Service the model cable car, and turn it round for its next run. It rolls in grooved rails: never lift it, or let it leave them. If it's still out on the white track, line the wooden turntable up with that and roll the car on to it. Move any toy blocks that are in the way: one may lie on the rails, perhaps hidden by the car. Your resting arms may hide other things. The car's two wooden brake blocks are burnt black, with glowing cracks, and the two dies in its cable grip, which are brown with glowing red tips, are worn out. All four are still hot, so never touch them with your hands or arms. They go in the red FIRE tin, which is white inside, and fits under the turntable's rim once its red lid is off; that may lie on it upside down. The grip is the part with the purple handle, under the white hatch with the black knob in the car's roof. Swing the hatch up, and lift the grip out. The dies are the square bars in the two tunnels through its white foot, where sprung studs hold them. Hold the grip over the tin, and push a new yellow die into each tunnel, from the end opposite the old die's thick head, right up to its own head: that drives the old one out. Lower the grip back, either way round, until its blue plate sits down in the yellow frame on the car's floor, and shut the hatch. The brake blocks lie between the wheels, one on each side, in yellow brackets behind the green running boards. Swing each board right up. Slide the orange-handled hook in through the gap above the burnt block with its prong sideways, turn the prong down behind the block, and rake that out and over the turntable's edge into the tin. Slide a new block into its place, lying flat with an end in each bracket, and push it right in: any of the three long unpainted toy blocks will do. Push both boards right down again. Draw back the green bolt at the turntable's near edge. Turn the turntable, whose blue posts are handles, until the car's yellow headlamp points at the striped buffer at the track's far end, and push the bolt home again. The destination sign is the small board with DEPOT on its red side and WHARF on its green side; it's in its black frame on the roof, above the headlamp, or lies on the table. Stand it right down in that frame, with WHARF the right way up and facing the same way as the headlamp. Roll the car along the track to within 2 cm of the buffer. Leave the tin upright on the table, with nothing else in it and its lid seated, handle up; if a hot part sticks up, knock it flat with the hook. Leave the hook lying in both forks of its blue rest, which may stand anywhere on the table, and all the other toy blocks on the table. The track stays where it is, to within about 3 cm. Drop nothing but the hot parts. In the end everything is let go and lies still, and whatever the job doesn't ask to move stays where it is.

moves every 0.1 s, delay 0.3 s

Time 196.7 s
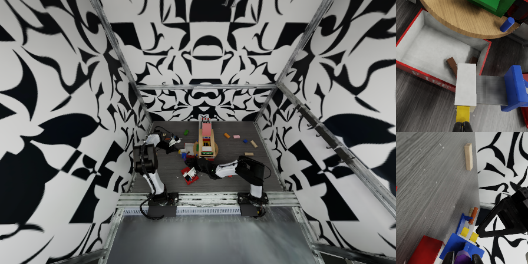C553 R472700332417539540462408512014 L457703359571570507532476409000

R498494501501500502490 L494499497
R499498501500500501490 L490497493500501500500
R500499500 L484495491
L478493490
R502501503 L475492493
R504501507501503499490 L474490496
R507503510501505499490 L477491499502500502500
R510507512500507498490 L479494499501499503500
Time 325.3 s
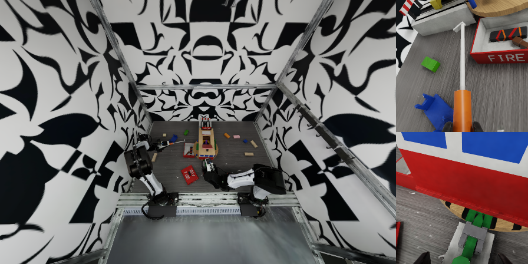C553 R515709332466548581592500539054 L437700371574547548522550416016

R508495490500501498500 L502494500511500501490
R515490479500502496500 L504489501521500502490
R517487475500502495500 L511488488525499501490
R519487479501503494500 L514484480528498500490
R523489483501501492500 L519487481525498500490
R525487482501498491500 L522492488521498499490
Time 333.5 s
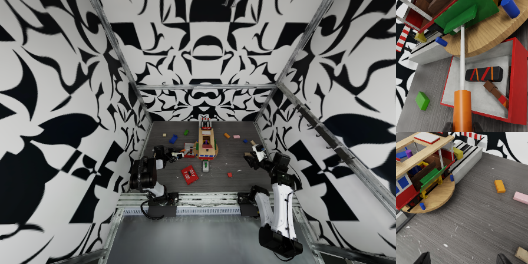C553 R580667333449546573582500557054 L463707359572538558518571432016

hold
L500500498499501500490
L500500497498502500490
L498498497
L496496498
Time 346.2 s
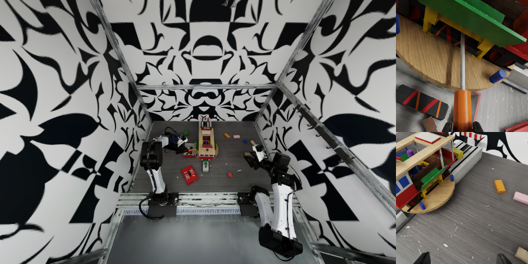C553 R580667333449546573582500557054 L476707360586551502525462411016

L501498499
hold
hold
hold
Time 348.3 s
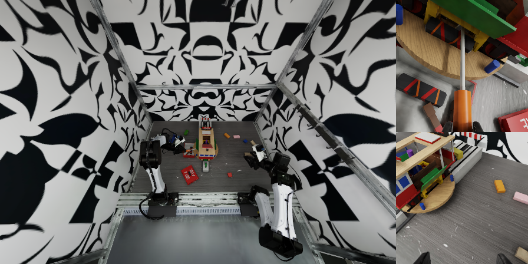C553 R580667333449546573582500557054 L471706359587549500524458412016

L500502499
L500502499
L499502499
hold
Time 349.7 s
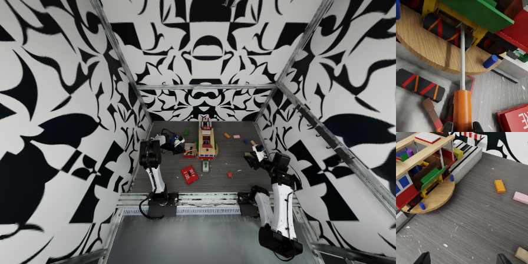C553 R580667333449546573582500557054 L469707359586550499523458412016

L477499496
L477498496
L477498495
L477498495
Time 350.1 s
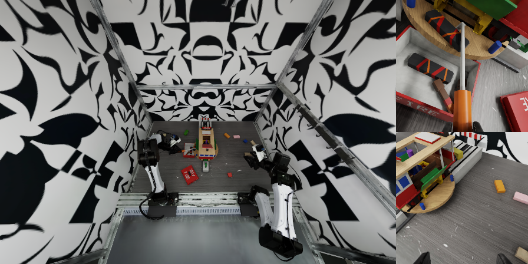C553 R580667333449546573582500557054 L462707359586550499523459412016

L477499497
L477500500498499499490
L485500499
L493499496
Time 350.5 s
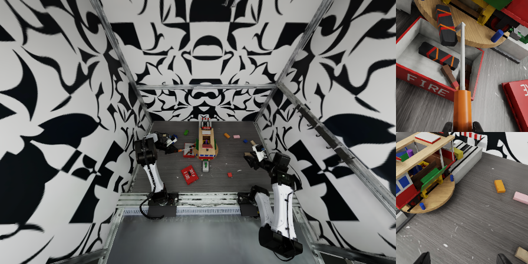C553 R580667333449546573582500557054 L454707360586551500523460412016

L499498495
L500498495
L500498496
L499499497
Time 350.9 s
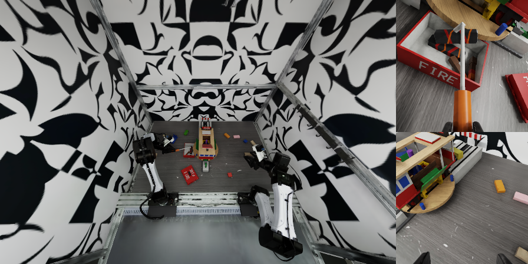C553 R580667333449546573582500557054 L449707361586550501524460412016

L499499498
hold
hold
hold
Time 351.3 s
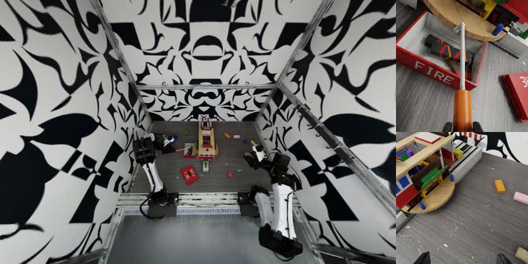C553 R580667333449546573582500557054 L450707360587550500523459412016

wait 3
L489498499496498506490
L477495498491496511490
L474480500496493521490
L477465502504491528490
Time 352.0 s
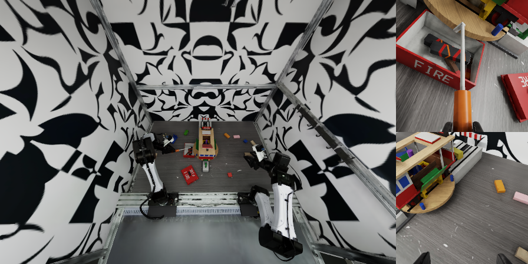C553 R580667333449546573582500557054 L449707360587550499524458413016

L490472497507494526490
L499487494507495521490
L504513492500497511490
L504528493495498506490
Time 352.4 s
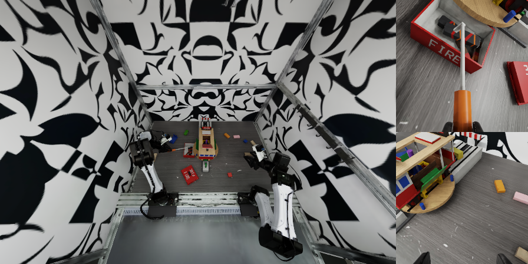C553 R580667333449546573582500557054 L442702360576565503536462415016

L501521499498498504490
L501513502
L501507503
L502505503
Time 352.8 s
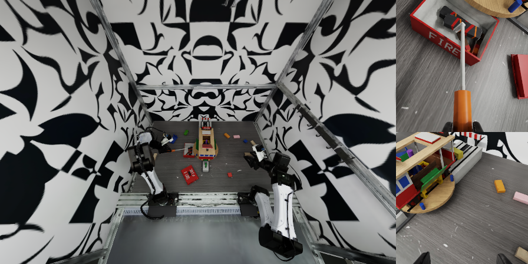C553 R580667333449546573582500557054 L442701357568574505542468415016

L502504502
L503504501
L503503501
L502501501
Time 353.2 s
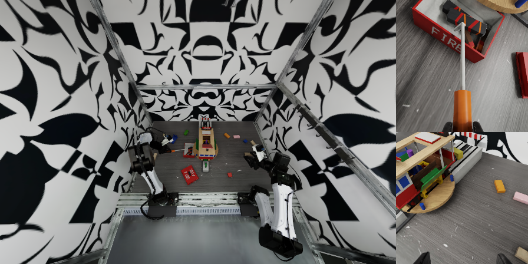C553 R580667333449546573582500557054 L442703357566575506543468416016

hold
hold
hold
hold
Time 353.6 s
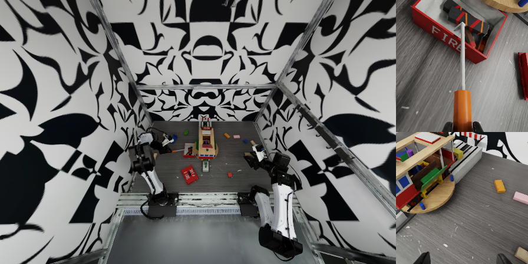C553 R580667333449546573582500557054 L442704357566575506544468416016

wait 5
L496499498
L491499497
L489499498
L486498498
L485498499
L485498501
L485500503
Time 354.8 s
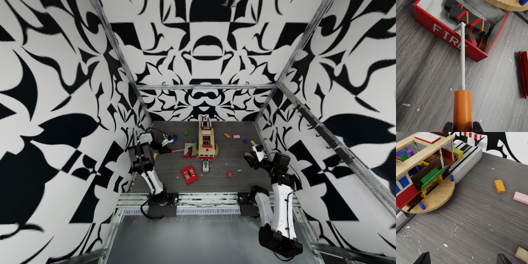C553 R580667333449546573582500557054 L441704357566575506544468416016

L485501503
L486503503
L486503503
L485504504
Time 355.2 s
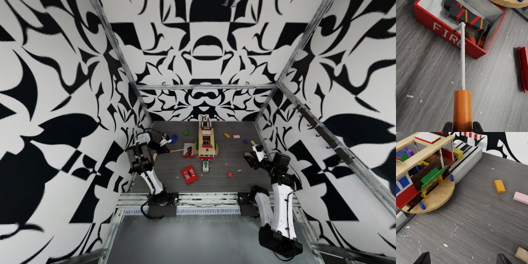C553 R580667333449546573582500557054 L438703356566575506544469416016

L485504505500499500490
L487504505
L490504504
L492503504
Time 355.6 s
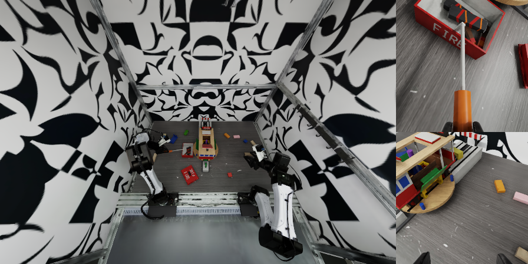C553 R580667333449546573582500557054 L436703357567574506543468416016

L493503504
L493503504
L493503504
L493503503
L495502502
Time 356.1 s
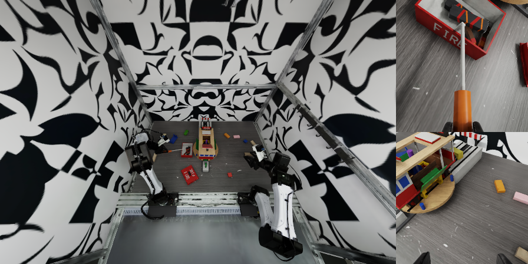C553 R580667333449546573582500557054 L435703357567574507544468416016

L498501501
hold
hold
hold
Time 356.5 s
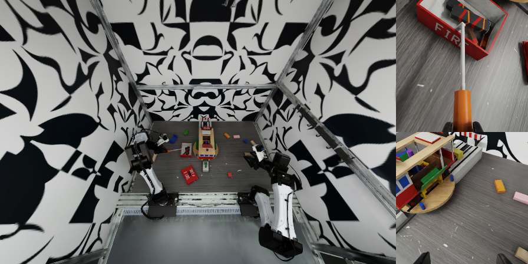C553 R580667333449546573582500557054 L433704358567574507544468416016

L505499499499501500490
L511499498498501500490
L512493495497501499490
L512488493496501499490
L510479496498500499490
L507471500501500500490
L507473501
L508477499
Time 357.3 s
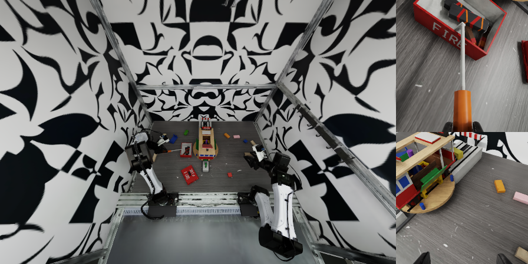C553 R580667333449546573582500557054 L434703357566575505544467416016

L509483497500499499490
L509487499499498499490
L503480502504490500490
L498472505508482501490
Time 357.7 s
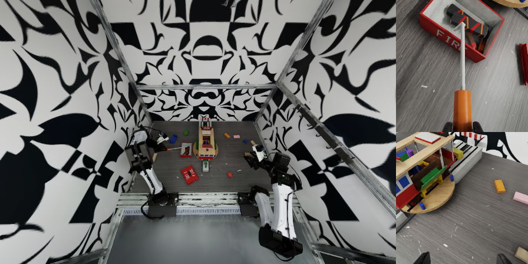C553 R580667333449546573582500557054 L433699359565575507544469416016

L494460512517473504490
L491452520523466505490
L493461536526466504490
L495472549527468502490
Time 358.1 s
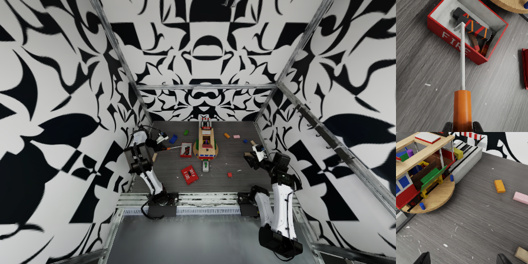C553 R580667333449546573582500557054 L433696359562577514552473419016

L496493560525473500490
L497505565523476500490
L498516564520480500490
L499524563517483500490
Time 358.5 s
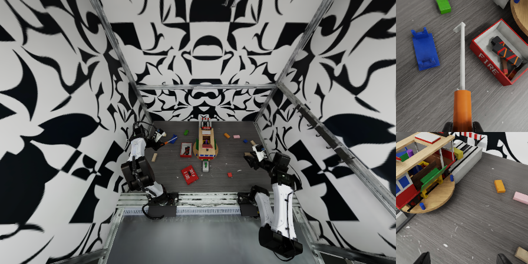C553 R580667333449546573582500557054 L431687365547574548577493436016

L500533555513488499490
L502535546510492500490
L502526532508495500490
L503518521507497500490
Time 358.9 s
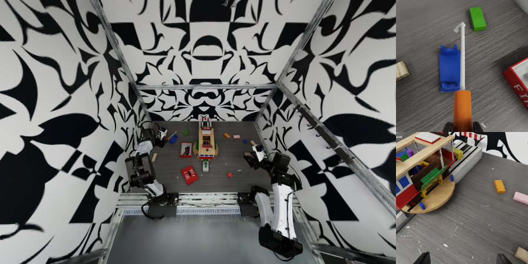C553 R580667333449546573582500557054 L431698380537569562587498450016

L503505513508498500490
L504497510508499500490
L505493508507500500490
L505492508507500500490
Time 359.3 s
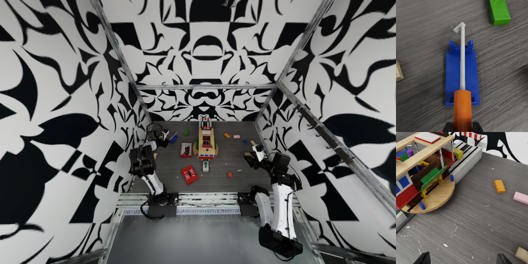C553 R580667333449546573582500557054 L431710387534569564589497455016

L506493506506500500490
L506494506506500500490
L505494505505501500490
L502492505504500500490
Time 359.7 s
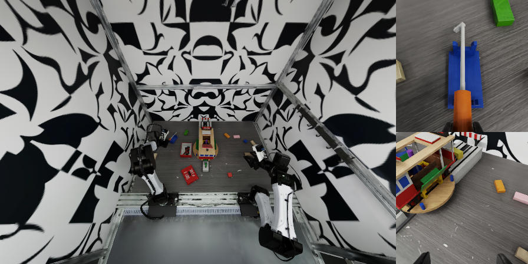C553 R580667333449546573582500557054 L431711387533568565590498456016

L500493505504500500490
L500494503
L501496501
L501497499
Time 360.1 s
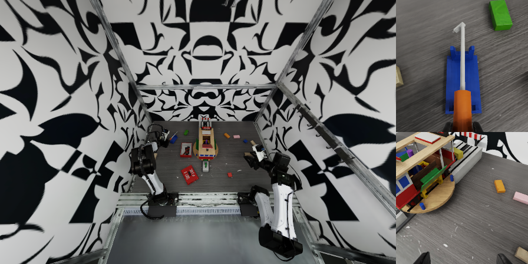C553 R580667333449546573582500557054 L432711388533566567590499456016

L501498499
L501497499
L501497499
L501497499
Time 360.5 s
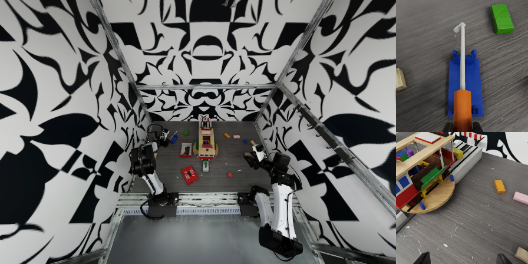C553 R580667333449546573582500557054 L432710389533565569590500456016

L501498499
L501498499
hold
hold
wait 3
